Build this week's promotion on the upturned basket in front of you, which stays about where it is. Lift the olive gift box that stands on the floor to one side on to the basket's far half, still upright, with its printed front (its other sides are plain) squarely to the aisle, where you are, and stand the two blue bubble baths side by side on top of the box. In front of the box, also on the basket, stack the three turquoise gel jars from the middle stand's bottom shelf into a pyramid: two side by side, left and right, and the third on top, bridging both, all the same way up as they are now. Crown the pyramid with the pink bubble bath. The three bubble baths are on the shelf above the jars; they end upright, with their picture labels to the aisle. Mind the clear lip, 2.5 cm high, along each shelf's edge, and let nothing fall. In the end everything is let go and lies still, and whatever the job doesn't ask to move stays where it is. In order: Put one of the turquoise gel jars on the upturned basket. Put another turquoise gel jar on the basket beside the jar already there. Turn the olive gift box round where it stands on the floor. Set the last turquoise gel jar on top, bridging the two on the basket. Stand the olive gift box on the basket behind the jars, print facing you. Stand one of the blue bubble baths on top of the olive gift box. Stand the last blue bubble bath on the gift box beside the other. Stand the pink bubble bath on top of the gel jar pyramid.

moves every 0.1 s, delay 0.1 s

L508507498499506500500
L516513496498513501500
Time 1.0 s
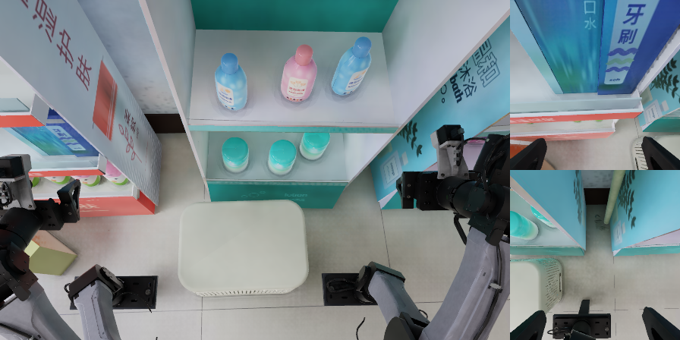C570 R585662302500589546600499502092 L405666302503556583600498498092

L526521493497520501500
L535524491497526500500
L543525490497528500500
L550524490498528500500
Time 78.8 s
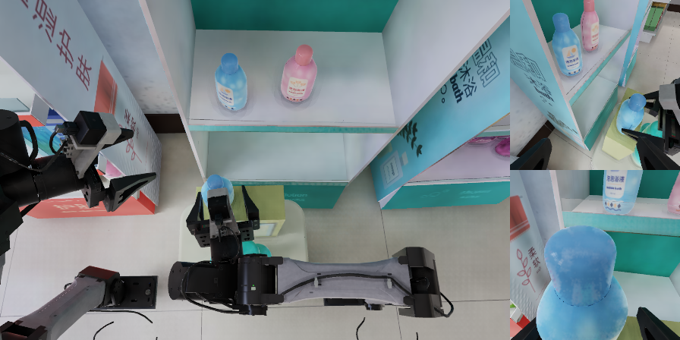C570 R485663297487522597599495515082 L457632304578543545549500413083

R487493502498481503500
R486491502499479504500
R486491501499477505500
R485490500499477505500
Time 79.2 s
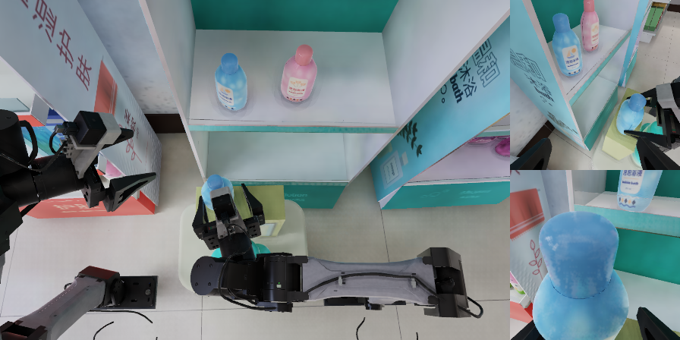C570 R485664297473524593595494529082 L457632304578543545549500413083

R484489500499477505500
R485489499500482504500
R486490498500487504500
R486491498501491504500
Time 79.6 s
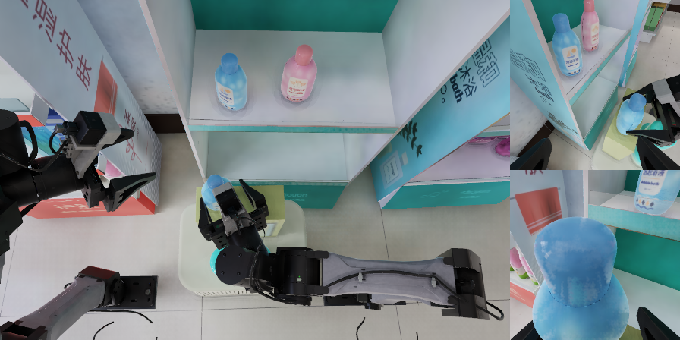C570 R485663297459525588590494543082 L457632304578543545549500413083

R489493499500493504500
R490493500500494505500
R491494500500495505500
R493493500500496505500
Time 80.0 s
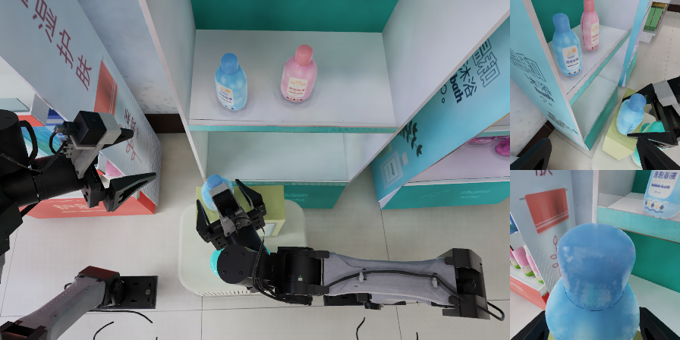C570 R483663297456525586588494547082 L457632304578543545549500413083

R496494500500497504500
R498495500500498503500
R500497500
hold
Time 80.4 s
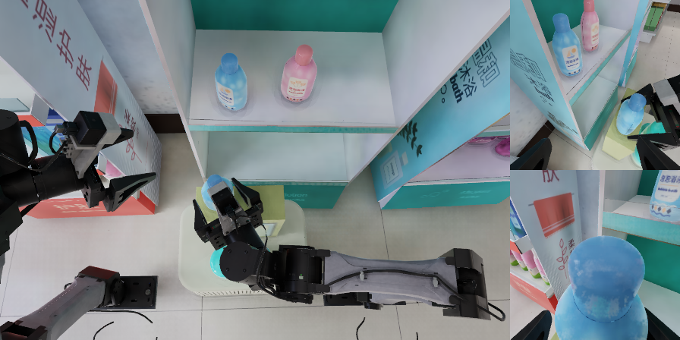C570 R482662297452524584587498550082 L457632304578543545549500413083

hold
hold
hold
R501501500500501499460
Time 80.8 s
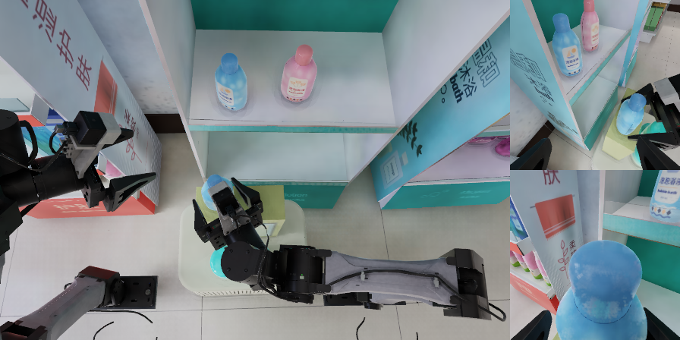C570 R482661297452523584586498550082 L457632304578543545549500413083

R501501500500501499460
R500501500500500499470
R499501499500500499474
R499501499500500499474
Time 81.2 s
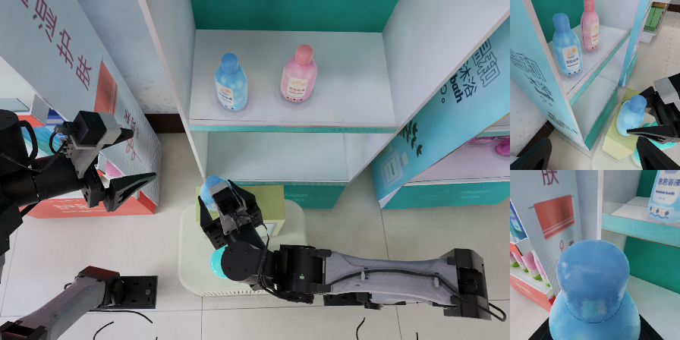C570 R482661297452523585587498550060 L457632304578543545549500413083

R500501500500500499474
R501488501500503502490
R501474501501505506490
R502475501501511505490
R503477502501517506490
R502483501501521506490
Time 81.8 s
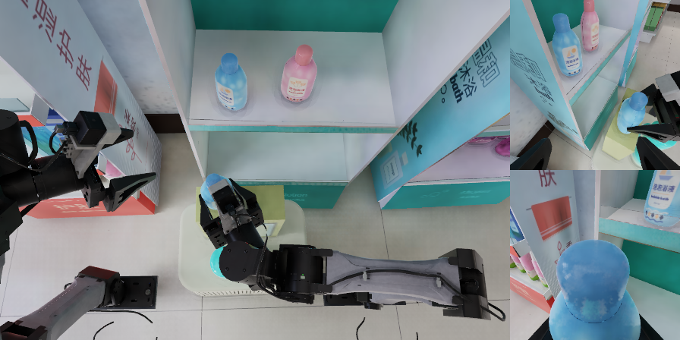C570 R482659297455524586588497547060 L457632304578543545549500413083

R504490500501524504490
R507491501502524504490
R510490501503523504490
R512489502504521504490
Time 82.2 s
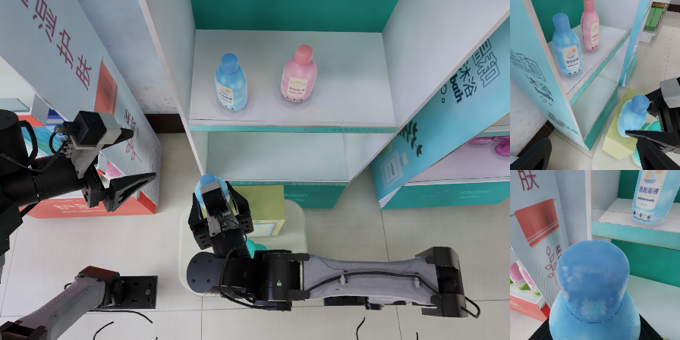C570 R480658297470524592595498532060 L457632304578543545549500413083

R512489501504519503490
R510493501504514502490
R509497500504509500490
R508500499504506499490
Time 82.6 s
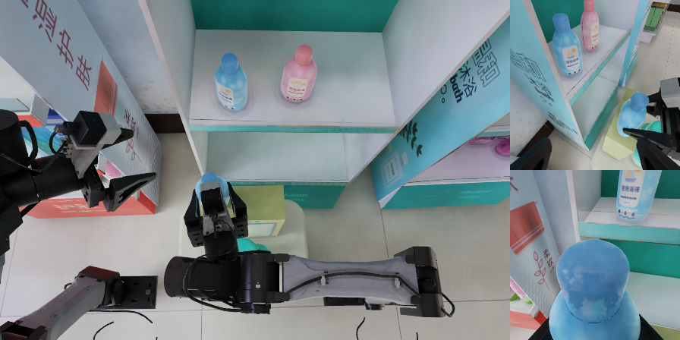C570 R481658297481525595598499519060 L457632304578543545549500413082

R505500499504505499490
R503501499504504499490
R502501499504504498490
R501500499504504498490
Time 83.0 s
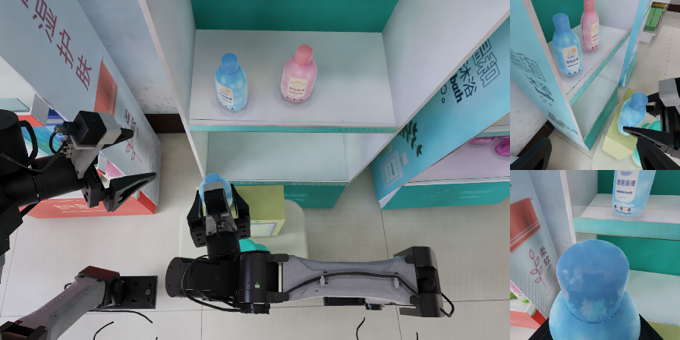C570 R482659297483526595598499518060 L457632304578543545549500413082

R501500499504504498490
R501498499504503499490
R501496499505503500490
R501495499505503500490
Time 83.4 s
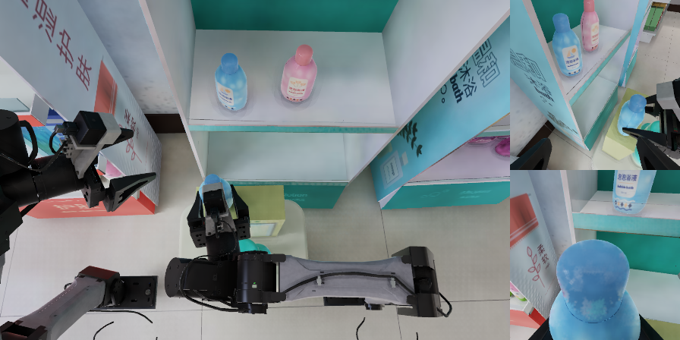C570 R482661297483527595598498518060 L457632304578543545549500413082

R502495500505503500490
R502495501504503500490
R502496502503503500490
R501497501
